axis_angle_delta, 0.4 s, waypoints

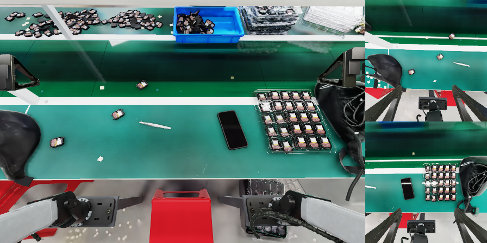R 274 -355 315, 44 0 -90, 0 -100 0, 93. L 268 362 309, 43 3 -90, 4 -100 -1, 93. Camera 57 -2 562, 42 -1 -91, 0 -100 1

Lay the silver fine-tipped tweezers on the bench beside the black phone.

right position: 0.2 2.8 -1.6; rotation: 0.07 -0.04 1.00 5.0; gripper: 3.4
